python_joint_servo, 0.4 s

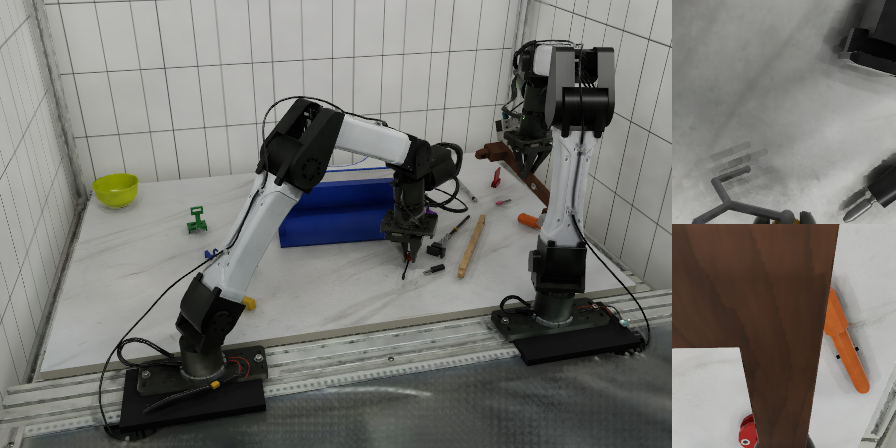R joints -17 101 91 -79 0 -25, 308 -400 147, 0 0 -100, 14 -99 0, 12. L joints -63 130 105 -57 -3 -33, 218 -113 32, 10 -11 -99, -51 -86 4, 11. Camera -759 259 685, 85 -19 -49, -22 -98 0
right.servo_j([-0.298, 1.760, 1.580, -1.386, -0.002, -0.438])
right.gripper.move(0.012)
left.servo_j([-1.093, 2.266, 1.834, -0.995, -0.049, -0.572])
left.gripper.move(0.011)

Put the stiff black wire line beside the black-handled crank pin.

right.gripper.move(0.000)
left.servo_j([-1.096, 2.275, 1.814, -0.984, -0.086, -0.571])
left.gripper.move(0.000)
